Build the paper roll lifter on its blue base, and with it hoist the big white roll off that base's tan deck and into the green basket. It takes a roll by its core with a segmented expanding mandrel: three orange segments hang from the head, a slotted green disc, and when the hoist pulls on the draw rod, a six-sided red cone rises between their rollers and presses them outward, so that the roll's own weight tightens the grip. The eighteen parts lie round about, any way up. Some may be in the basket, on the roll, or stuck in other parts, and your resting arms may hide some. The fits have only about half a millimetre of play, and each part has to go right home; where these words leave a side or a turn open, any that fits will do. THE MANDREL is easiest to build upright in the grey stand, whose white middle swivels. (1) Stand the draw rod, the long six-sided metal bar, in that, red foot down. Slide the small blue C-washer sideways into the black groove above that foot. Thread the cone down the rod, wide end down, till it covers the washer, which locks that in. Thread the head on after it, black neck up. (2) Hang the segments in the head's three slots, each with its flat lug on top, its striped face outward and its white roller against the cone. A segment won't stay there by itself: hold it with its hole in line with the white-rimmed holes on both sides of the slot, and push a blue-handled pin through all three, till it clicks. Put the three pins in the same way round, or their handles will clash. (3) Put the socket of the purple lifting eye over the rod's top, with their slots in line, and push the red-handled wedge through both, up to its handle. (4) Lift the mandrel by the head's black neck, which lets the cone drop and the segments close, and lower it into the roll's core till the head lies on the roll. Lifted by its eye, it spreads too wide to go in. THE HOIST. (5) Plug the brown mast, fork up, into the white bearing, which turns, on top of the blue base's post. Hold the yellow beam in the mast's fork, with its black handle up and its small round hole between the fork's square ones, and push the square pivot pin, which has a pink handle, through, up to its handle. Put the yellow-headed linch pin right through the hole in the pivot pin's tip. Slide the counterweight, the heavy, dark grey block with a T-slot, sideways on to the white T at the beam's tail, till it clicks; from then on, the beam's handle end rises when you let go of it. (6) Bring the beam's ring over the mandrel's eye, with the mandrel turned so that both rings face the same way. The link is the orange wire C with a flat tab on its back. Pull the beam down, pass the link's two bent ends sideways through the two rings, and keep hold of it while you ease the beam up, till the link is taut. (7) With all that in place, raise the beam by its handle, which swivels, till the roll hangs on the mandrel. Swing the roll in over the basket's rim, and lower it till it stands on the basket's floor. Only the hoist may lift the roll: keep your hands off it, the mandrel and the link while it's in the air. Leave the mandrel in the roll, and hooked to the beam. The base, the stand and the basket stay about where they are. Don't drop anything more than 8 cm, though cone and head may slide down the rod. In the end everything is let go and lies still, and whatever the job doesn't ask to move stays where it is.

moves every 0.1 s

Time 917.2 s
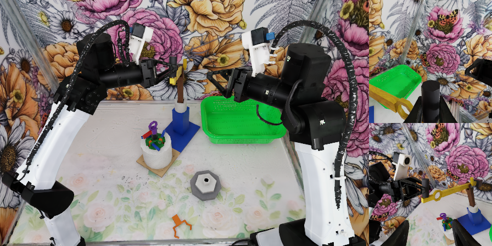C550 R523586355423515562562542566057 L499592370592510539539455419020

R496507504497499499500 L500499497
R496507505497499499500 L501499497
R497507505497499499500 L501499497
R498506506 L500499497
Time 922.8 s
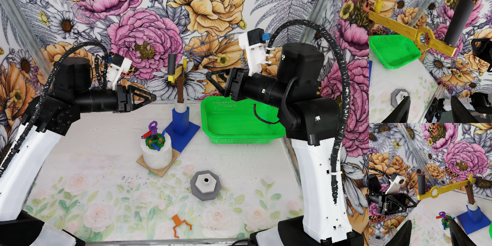C550 R523588358424518563563544564050 L483609356589529536545432443053

L498543488480495506500
L498542488481496506500
L497543487480495506500
L496545486479495507500
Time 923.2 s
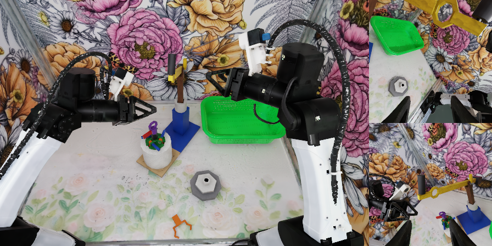C550 R523588358424518563563544564050 L482618352587537533549425456053

L497544487481495507500
L498546485480495507500
L497549485479495508500
L497544486481495508500
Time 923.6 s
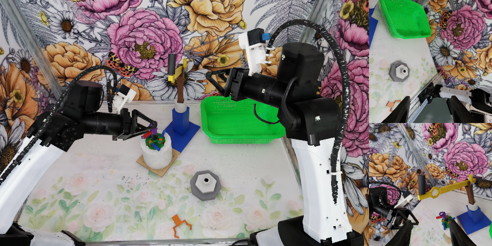C550 R523588358424518563563544564050 L482629346584547528554421471053

L497546486480494509500
L497549485478494510500
L497545486481494509500
L497548486480494510500
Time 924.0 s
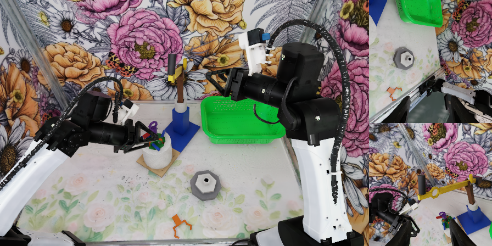C550 R523588358424518563563544564050 L482638342580555523559421485053

L498550485479493511500
L497544487481494510500
L497547486480493512500
L497551485479492514500
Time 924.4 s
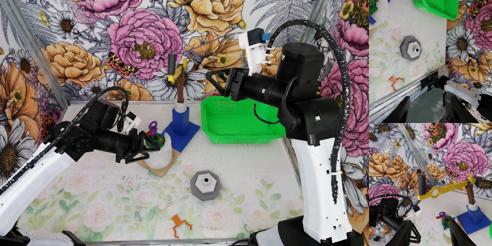C550 R523588358424518563563544564050 L482649338575564516565424501053

L498545487482494512500
L498549487480493514500
L499554488478492516500
L499549489481493515500
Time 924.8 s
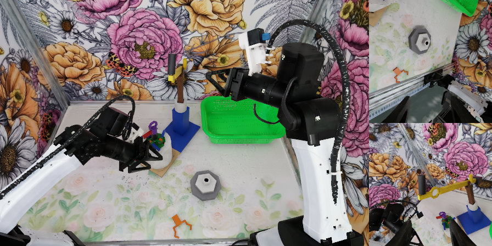C550 R523588358424518563563544564050 L483658334569572510570431515053

L499554488480492517500
L499554487480491519500
L504556486479490521500
L507557487479489522500
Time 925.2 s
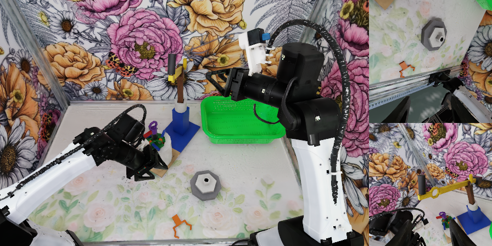C550 R523588358424518563563544564050 L487669331559581502577443528053

R503496506502503500500 L506558487480488524500
R506493511504506500500 L505557487482488525500
R505493511504506500500 L500544490486490520500
R499493515504506500500 L499542489488490520500
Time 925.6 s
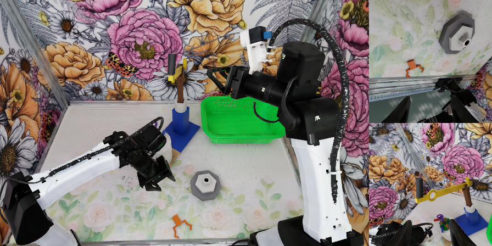C550 R523587359426517566566542563050 L491682328545589493582462542053

R492493519504506501500 L499542487489490522500
R492494518503505501500 L499538486490492520500
R484495516502504502500 L501543484490492520500
R478495513501502502500 L501542484491492519500
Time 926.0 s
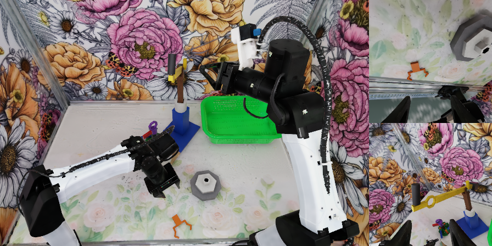C550 R518588364427517567567542562050 L495691325534593489584475549053

R476493509 L502538484492493517500
R480495507501500502500 L500537484492495515500
R486497505500500502500 L496532486493495513500
R488497502500499501500 L493529487494496513500
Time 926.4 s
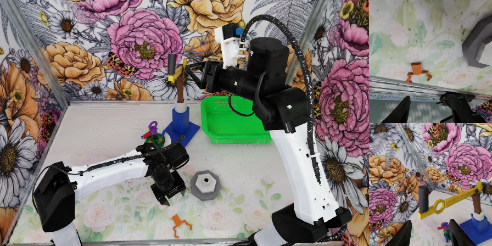C550 R510588365425517564564543563050 L498698321527595485584484552053

R489496501500499501500 L491529486494497513500
R491497502500499501500 L489528486494498513500
R493498501 L488527487494498512500
R496498501500499501500 L487525488495498512500
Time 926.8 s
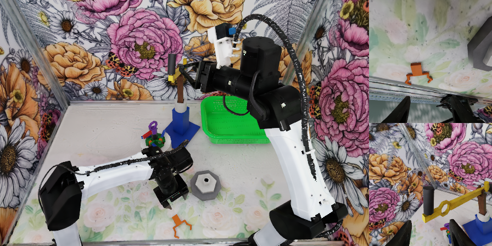C550 R507589365424517563563543565050 L500701320525595483584487553053

R495498501 L485525488495499512500
R494498502500499501500 L483526487494499513500
R491498502500498501500 L482528486494500513500
R493498502 L481527487494499513500
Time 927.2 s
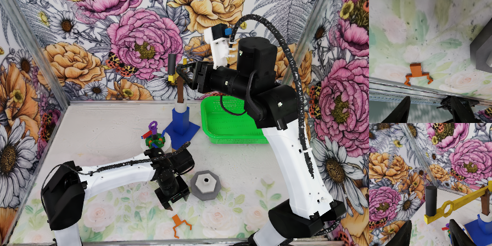C550 R505589365423518561562544565050 L500703319524596483584488553053

R496497502 L481524487494499512500
R499494500 L482521489495499512500
R500494500 L482521489495499512500
R500494500 L482521489495499512500
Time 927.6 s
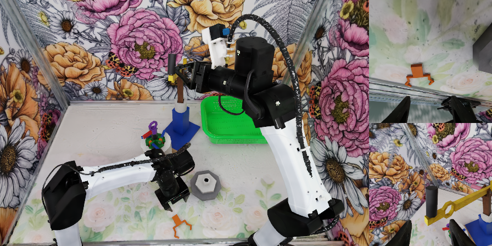C550 R504590365423518561562544565050 L500704319523596482584490553053

R500495500 L482520489495499512500
R500495500 L483517491496500510500
R500497500 L487510493497500507500
L492504496498500504500
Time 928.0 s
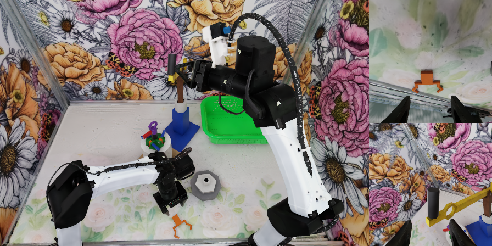C550 R504588365422517561561544566050 L497708317516596479584498554053

L496501498
L498500499
hold
hold
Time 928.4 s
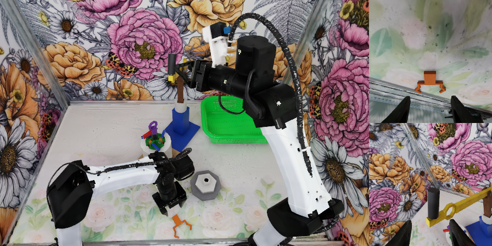C550 R504588365422517561561544566050 L496708316514597478584500554053

hold
hold
L508507503502500497500
L515514505504499494500
L515513505504499494500
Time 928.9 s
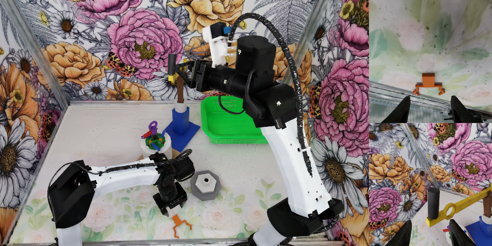C550 R504588365422517561561544566050 L497711316515597479584499554053

L511515502503499496500
L508514500502500497500
L505515498501500499500
L504513498
